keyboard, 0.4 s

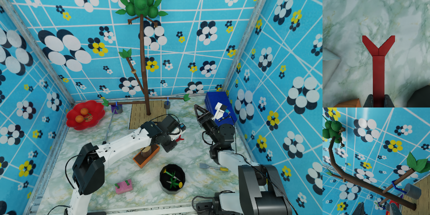R 167 554 470, -49 -21 85, 22 91 35, 29. L 49 721 365, 36 90 24, 54 1 -84, 11. Camera 839, -1 76 65, 100 1 0

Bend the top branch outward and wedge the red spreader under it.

R> a44 f11 s25 k3 q7 l5 L> a43 r39 w3 i4 q6 l6 x11
